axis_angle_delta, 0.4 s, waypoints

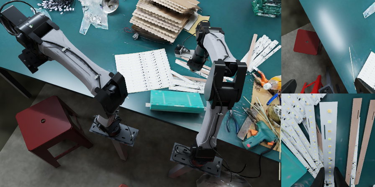R 394 -70 80, 5 1 -100, 97 -22 5, 17. L 94 455 303, 24 40 -88, 88 -47 2, 92. Camera -211 -1 885, 43 14 -89, 33 -94 1

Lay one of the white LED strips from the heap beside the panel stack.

right position: 16.1 -3.0 -1.4; rotation: -0.29 -0.96 0.04 19.7; gripper: 1.4
left position: 0.0 0.0 0.0; rotation: 0.33 0.85 0.42 0.1
